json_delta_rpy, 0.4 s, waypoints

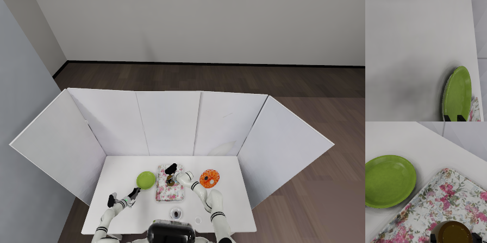R 488 26 83, 35 34 -87, 68 -73 -1, 56. L 411 266 47, 70 -35 -62, 57 -25 78, 14. Camera -51 -27 1339, 67 -2 -74, 0 -100 3

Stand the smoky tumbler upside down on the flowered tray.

{"right": {"position": {"x": 0.5, "y": 2.3, "z": -2.3}, "rotation": {"roll": 0.4, "pitch": -0.3, "yaw": 0.2}, "grip": 0.24}, "left": {"position": {"x": 2.8, "y": 5.3, "z": -3.1}, "rotation": {"roll": 1.2, "pitch": -0.3, "yaw": 0.0}, "grip": 0.21}}
